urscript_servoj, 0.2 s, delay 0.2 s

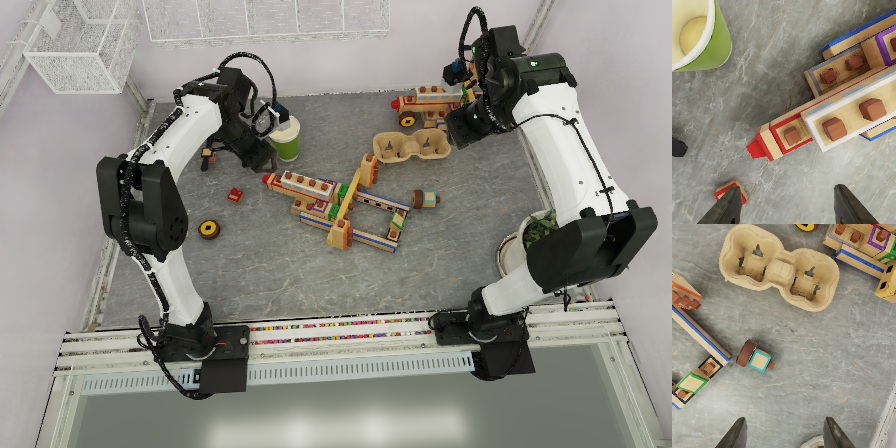R joints 7 86 95 -75 1 -15, 335 -264 265, 41 4 -91, 36 -93 11, 45. L joints -15 108 95 -63 14 34, 387 158 146, 15 -28 -95, -77 -63 7, 53. Camera -163 7 844, 47 -1 -88, -6 -100 -2
servoj([0.1286, 1.5050, 1.6629, -1.3005, 0.0190, -0.2643]) # right
rq_move(129) # right
servoj([-0.2545, 1.8900, 1.6575, -1.1019, 0.2446, 0.5877]) # left
rq_move(107) # left

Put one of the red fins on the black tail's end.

servoj([-0.1331, 1.8210, 1.4868, -1.0054, 0.1485, 0.4650]) # left
rq_move(104) # left
